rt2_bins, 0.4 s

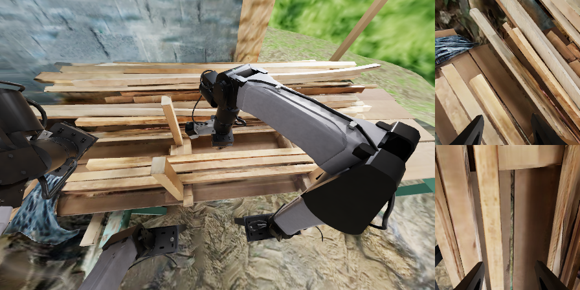R 298 -40 161, 7 10 -99, 100 0 7, 60. L 259 355 245, 59 45 -68, 77 -57 29, 55. Camera 53 8 551, 50 -10 -86, -10 -99 5

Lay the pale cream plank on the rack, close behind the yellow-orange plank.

0 171 118 139 137 103 128 73 158 127 124 98 128 146 116
